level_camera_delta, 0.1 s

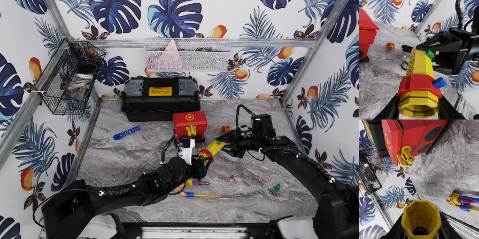R 163 696 433, -78 54 32, 37 81 -46, 41. L 94 694 364, 73 26 63, 64 -58 -50, 49. Camera 900, 0 78 63, 100 0 0

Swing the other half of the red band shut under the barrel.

R500501500500500500511 L501497501501499499490
